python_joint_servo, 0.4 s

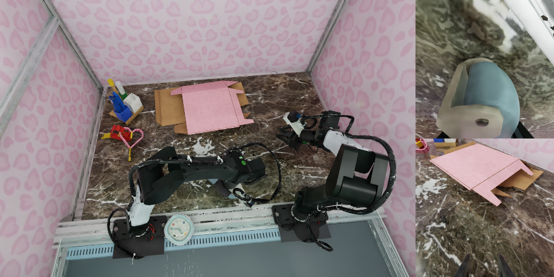R joints -23 78 37 -22 -56 -60, 299 -279 104, 56 66 -50, 77 -64 0, 32. L joints -75 116 81 -60 -11 62, 122 -30 27, 15 12 -98, -68 73 -2, 49. Camera -164 39 869, 52 -2 -85, -8 -100 -3
right.servo_j([-0.410, 1.364, 0.646, -0.389, -0.980, -1.040])
right.gripper.move(0.032)
left.servo_j([-1.301, 2.020, 1.422, -1.054, -0.188, 1.078])
left.gripper.move(0.049)

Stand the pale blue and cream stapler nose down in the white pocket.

right.gripper.move(0.031)
left.servo_j([-1.294, 1.907, 1.611, -1.273, -0.174, 1.069])
left.gripper.move(0.006)
